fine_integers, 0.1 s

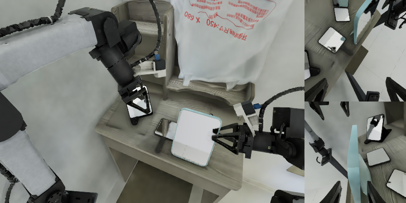R 195 -162 132, 25 95 -19, 85 -31 -44, 41. L 240 63 219, -17 -48 -86, -90 -28 34, 92. Camera -87 -4 555, 70 9 -71, 8 -100 -4
19538,-16196,13223,-16997,-7748,-9727,4080,24045,6269,21903,21681,-14698,1796,9244

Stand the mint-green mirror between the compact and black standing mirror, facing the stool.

20570,-15790,14030,-16857,-8079,-10474,3981,24045,6270,21903,21684,-14693,1795,9316
